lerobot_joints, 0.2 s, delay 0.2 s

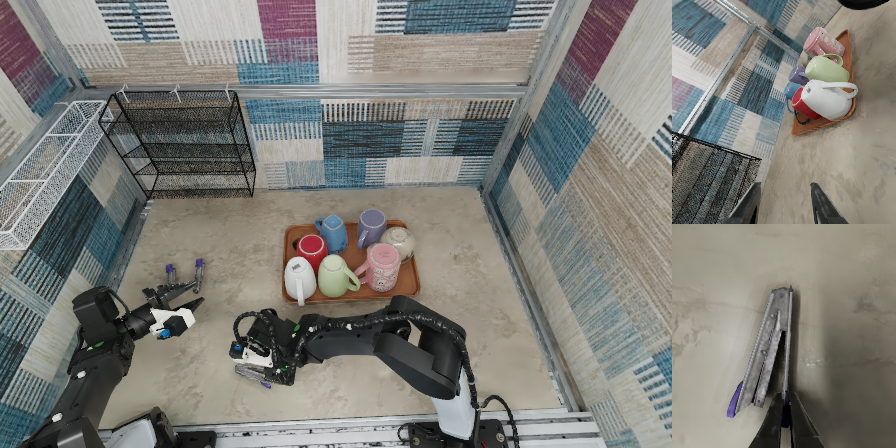R joints 65 111 66 -21 -7 -16, 157 96 16, 4 43 -90, 99 -11 -1, 6. L joints 23 59 23 4 70 89, 275 249 180, 64 -75 -18, -49 -21 -84, 39. Camera -123 -58 883, 64 -1 -77, -3 -100 -2
{"right_j1.pos": 65.3, "right_j2.pos": 110.7, "right_j3.pos": 66.0, "right_j4.pos": -20.8, "right_j5.pos": -7.4, "right_j6.pos": -16.5, "right_grip.pos": 6, "left_j1.pos": 23.2, "left_j2.pos": 58.9, "left_j3.pos": 23.0, "left_j4.pos": 4.4, "left_j5.pos": 69.8, "left_j6.pos": 89.5, "left_grip.pos": 42}

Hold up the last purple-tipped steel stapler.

{"right_j1.pos": 65.3, "right_j2.pos": 108.3, "right_j3.pos": 66.5, "right_j4.pos": -20.0, "right_j5.pos": -7.7, "right_j6.pos": -16.4, "right_grip.pos": 0, "left_j1.pos": 23.2, "left_j2.pos": 58.9, "left_j3.pos": 23.0, "left_j4.pos": 4.4, "left_j5.pos": 69.8, "left_j6.pos": 89.5, "left_grip.pos": 43}
